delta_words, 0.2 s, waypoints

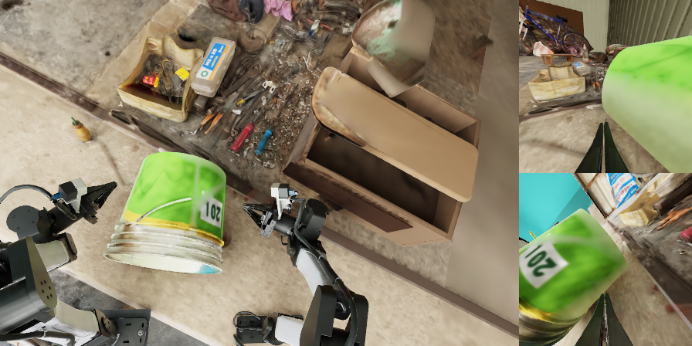R 145 788 178, -90 16 41, 41 63 66, 0. L -214 781 217, 76 1 65, 65 -6 -76, 0. Camera 908, 21 92 33, 98 -22 0

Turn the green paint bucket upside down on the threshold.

R up 9 near 1 ccw 2 tipleft 2 L right 0
